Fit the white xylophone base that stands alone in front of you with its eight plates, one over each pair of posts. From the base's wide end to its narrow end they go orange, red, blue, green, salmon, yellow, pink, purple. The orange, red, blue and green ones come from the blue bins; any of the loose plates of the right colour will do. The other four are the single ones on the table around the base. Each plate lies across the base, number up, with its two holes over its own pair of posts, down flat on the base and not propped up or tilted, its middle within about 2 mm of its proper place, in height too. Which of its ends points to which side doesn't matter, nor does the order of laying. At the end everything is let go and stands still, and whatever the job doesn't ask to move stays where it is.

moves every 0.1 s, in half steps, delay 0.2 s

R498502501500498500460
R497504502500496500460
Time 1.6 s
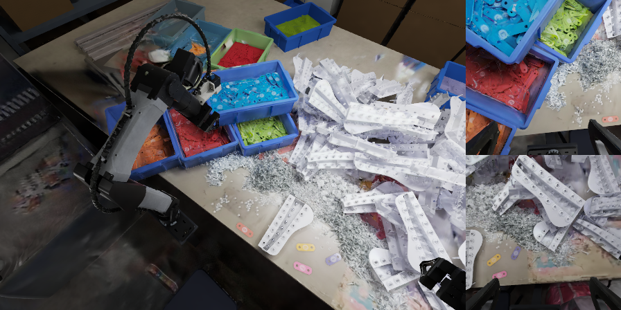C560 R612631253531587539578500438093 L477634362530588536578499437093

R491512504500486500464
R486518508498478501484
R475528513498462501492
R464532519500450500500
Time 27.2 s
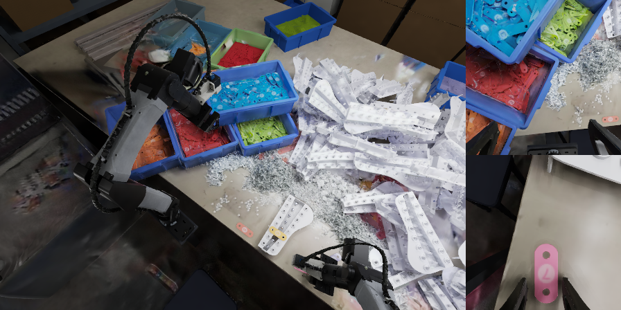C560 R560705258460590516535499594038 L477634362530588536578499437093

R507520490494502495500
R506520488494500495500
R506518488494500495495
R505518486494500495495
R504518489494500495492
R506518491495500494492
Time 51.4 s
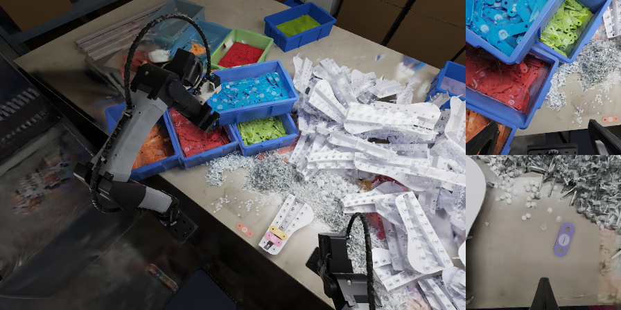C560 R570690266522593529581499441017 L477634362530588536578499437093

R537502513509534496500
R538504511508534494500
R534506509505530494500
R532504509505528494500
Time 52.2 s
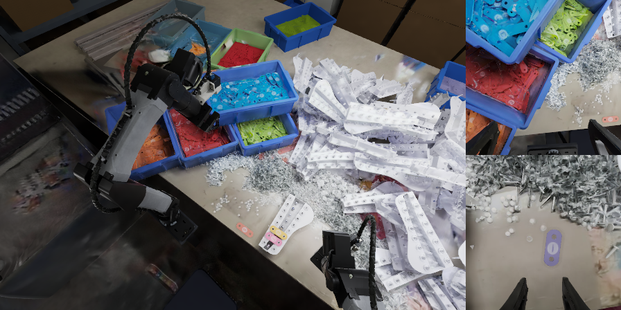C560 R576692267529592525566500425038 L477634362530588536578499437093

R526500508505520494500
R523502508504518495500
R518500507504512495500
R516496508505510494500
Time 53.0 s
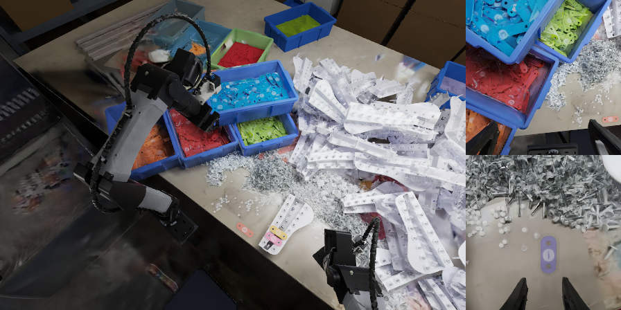C560 R579692267531592524560501420038 L477634362530588536578499437093

R512494506502506493500
R512494506502506493500
R512494506504504495500
R512494506504504495500
R510494507504504495500
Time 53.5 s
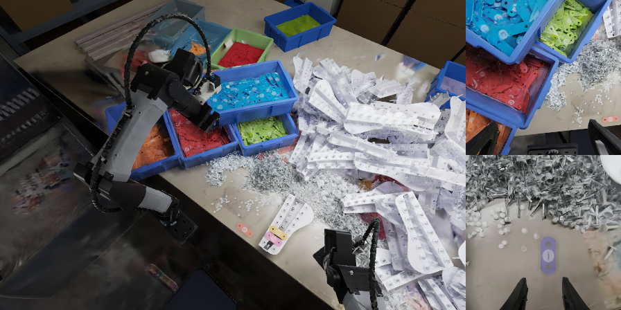C560 R579692267532592524559501419038 L477634362530588536578499437093

R510494507504504495500
R510494507504504495500
R510494507504504495500
R510494507502504493500
R509494506504504495500
R508496504
R506496505
R505498504
R505498504
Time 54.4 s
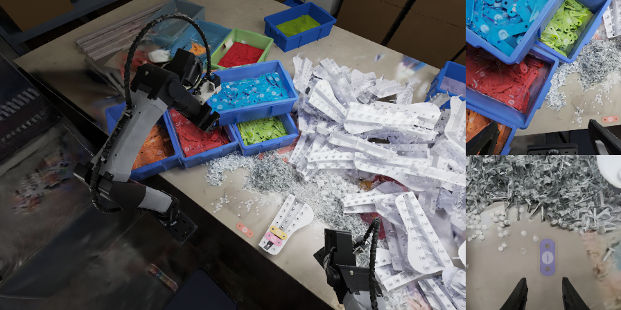C560 R580692268533591525559501419038 L477634362530588536578499437093

R505498504
R505498504
R504498502
R504498502
R506510501
R507524500499502498500
R508542497
R506552495496500498500
R504540499
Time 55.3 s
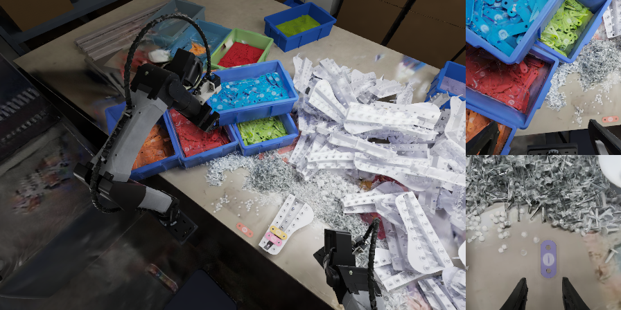C560 R580694268533591525558501419038 L477634362530588536578499437093

R505532506
R504530509
R505532506
R505532504
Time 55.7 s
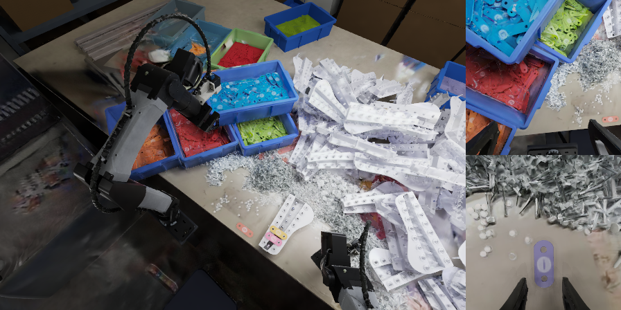C560 R580701267533591523558499418038 L477634362530588536578499437093

R506528505500498497500
R505524506
R504522502
R501522492
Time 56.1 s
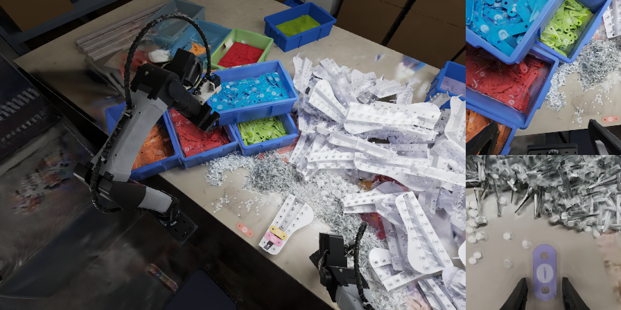C560 R580705267534591524558500418038 L477634362530588536578499437093

R497520482494498502500
R493522478492498503500
R493522473491498504500
R490520470489498506500
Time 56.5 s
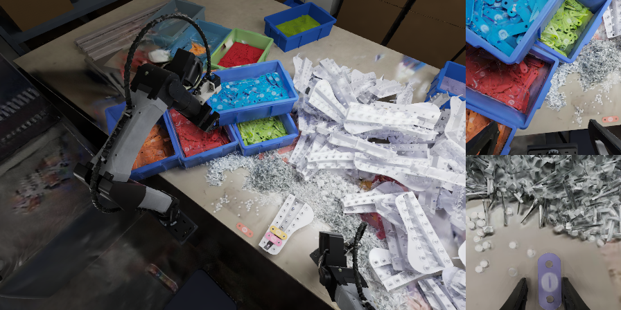C560 R582705269536589527557501418038 L477634362530588536578499437093

R490520470489496506495
R490518473489498506495
R488518474489496506492
R487518475489496506492
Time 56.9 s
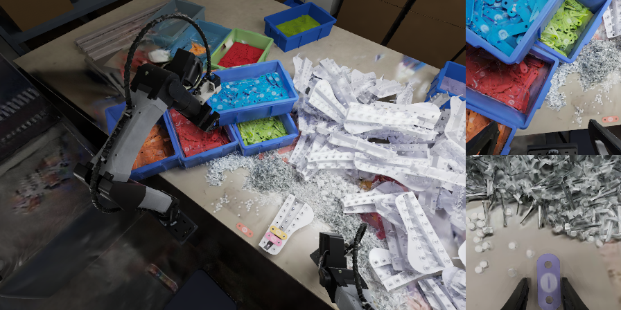C560 R582705269537589527557501418035 L477634362530588536578499437093

R488518477490496507492
R486518478490496507492
R486518478490496507492
R486518481490496507492
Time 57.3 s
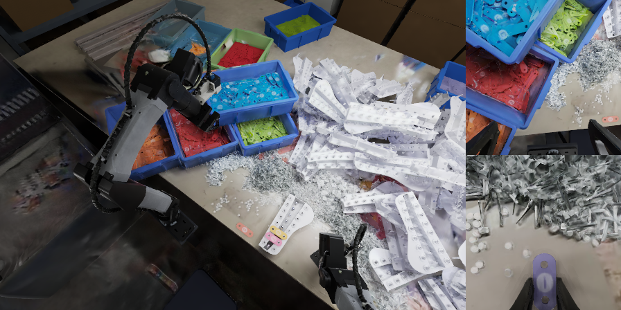C560 R582705268538589526557500418023 L477634362530588536578499437093

R486518481490496507495
R486518481490496507495
R487518480490496507506
R487518480490496507500
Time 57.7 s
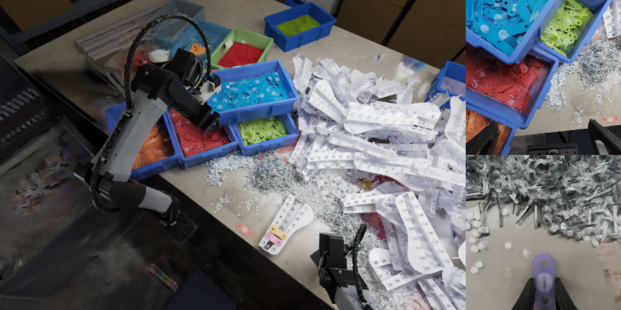C560 R582705268538589526557500418023 L477634362530588536578499437093

R487518480490496507500
R487518480490496507500
R500500500500500500500
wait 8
R499498498
R499494498
R498482501
R498470501
R498446501
R502424509
R502396516508498497500
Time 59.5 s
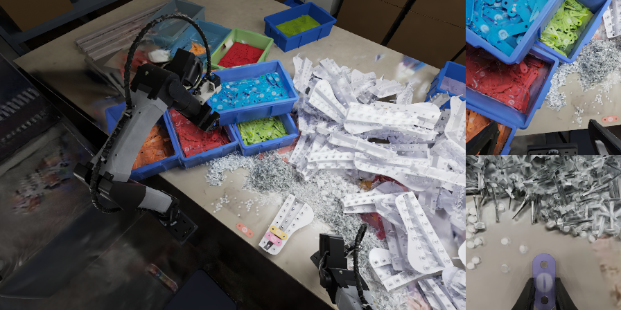C560 R582704266537590524557498418023 L477634362530588536578499437093

R501382514508494497500
R481406512503474498500
R463436510500456497500
R446470508498438497500
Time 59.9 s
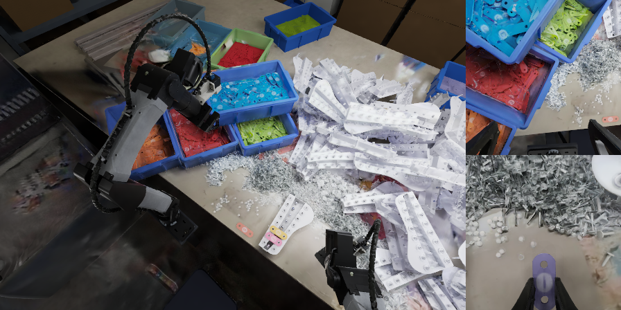C560 R581691268536589527558501419023 L477634362530588536578499437093

R436482515500426497500
R434484522503420498500
R431488524506418498500
R428488531508416497500
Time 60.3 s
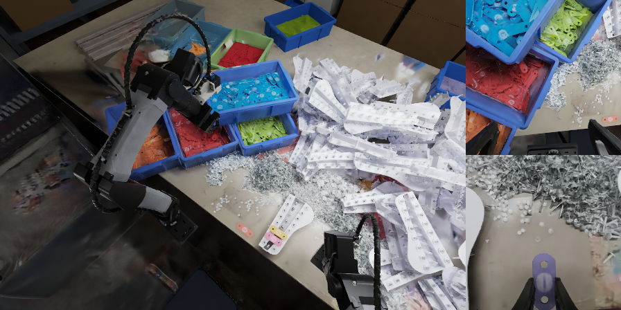C560 R573686268526591533578500438023 L477634362530588536578499437093

R427486532510414497500
R425484533512414499500
R425484533513414500500
R423484534516414501500
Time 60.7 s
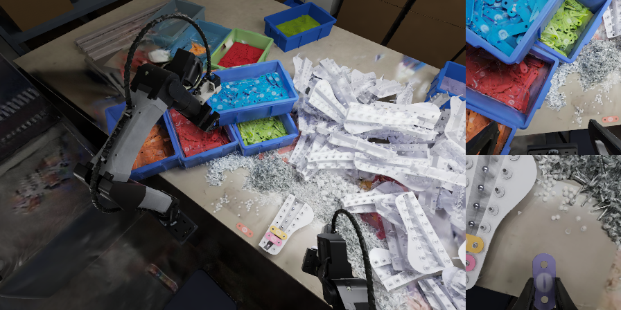C560 R562687270508592539598500478023 L477634362530588536578499437093

R421484534514414502500
R421486534513412500500
R418484534513412500500
R417476539517412502500
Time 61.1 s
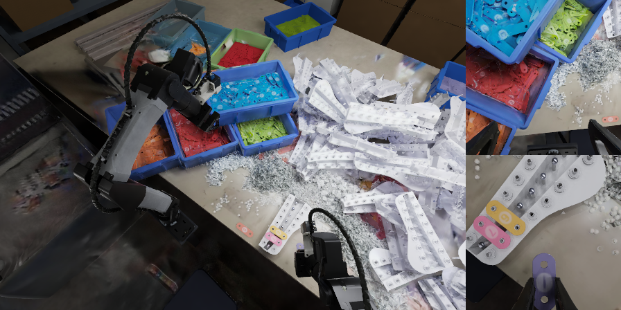C560 R551689270491592538598502518023 L477634362530588536578499437093

R418470544519412506500
R421470541519416506500
R423472537518420507500
R430488530516430505500
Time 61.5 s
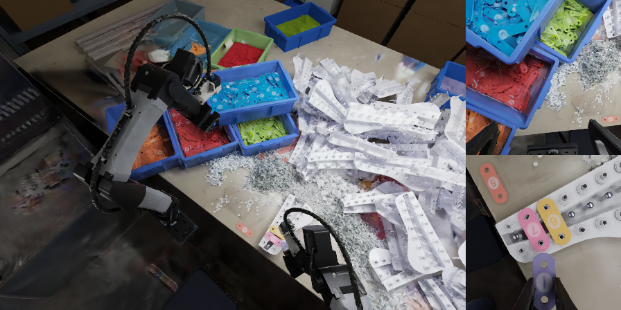C560 R542689272477592532586504551023 L477634362530588536578499437093

R438504524514440505500
R453516517514458505500
R463516520514472505500
R474508522515484506500
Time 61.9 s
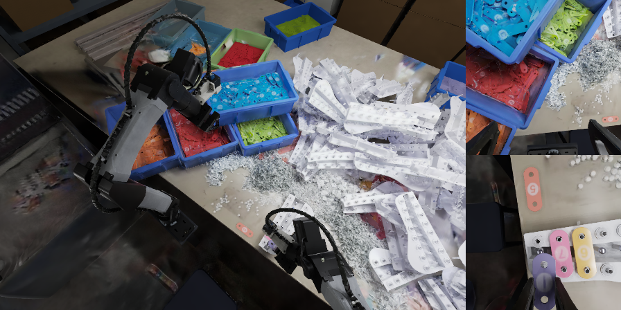C560 R533692274466591523564505577023 L477634362530588536578499437093

R480506517512490506500
R484500515509494506500
R485496514508494504500
R485494514508494504500
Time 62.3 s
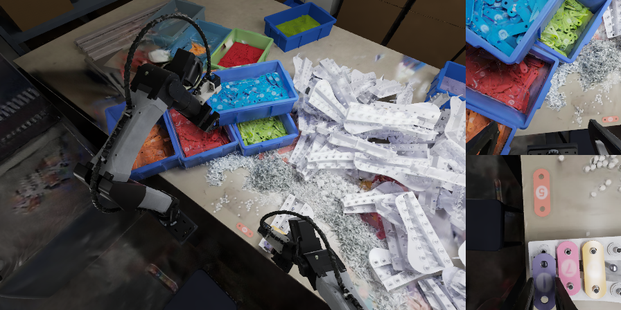C560 R532694274464590524561503579023 L477634362530588536578499437093

R487494512506494505500
R488494511506494505500
R488494511506494505500
R488494511505496504500
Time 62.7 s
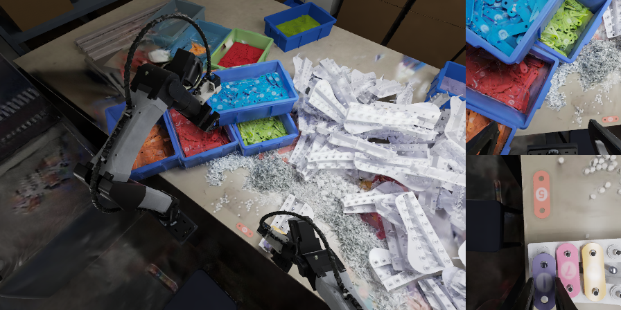C560 R531694275464590524560503580023 L477634362530588536578499437093

R488494511505496504500
R491494512507496502500
R488494511507496502500
R490494513507496502500
R490494513507496502500
R491494512507496502500
R491494512507496502500
R491494512507496502500
R491494512507496502500
R491494512507496502500
R492494509505496504500
R493496508
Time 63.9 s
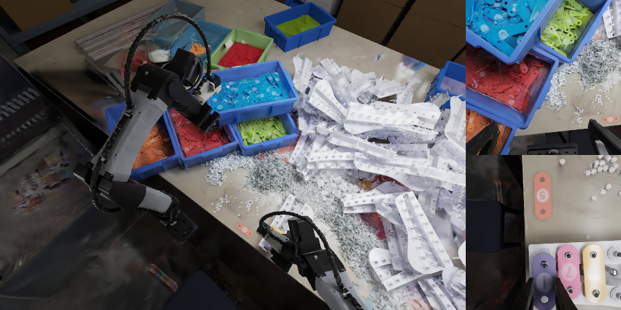C560 R531694275463590525559502580023 L477634362530588536578499437093

R494496505
R495498504
R497498502
R497496502
